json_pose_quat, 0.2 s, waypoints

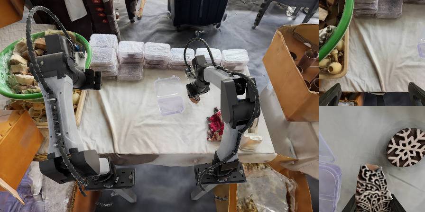R 387 -170 61, 22 8 -97, 34 -94 0, 43. L 276 273 321, 48 -1 -88, -3 -100 0, 93. Camera -176 24 878, 52 -2 -85, -5 -100 -1
{"right": {"position": [0.387, -0.170, 0.061], "rotation": [0.019, -0.978, -0.173, -0.113], "gripper": 0.043}, "left": {"position": [0.276, 0.273, 0.321], "rotation": [0.003, 0.968, -0.015, 0.249], "gripper": 0.093}}

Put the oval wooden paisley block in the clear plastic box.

{"right": {"position": [0.364, -0.135, 0.084], "rotation": [0.031, -0.955, -0.273, -0.111], "gripper": 0.032}}
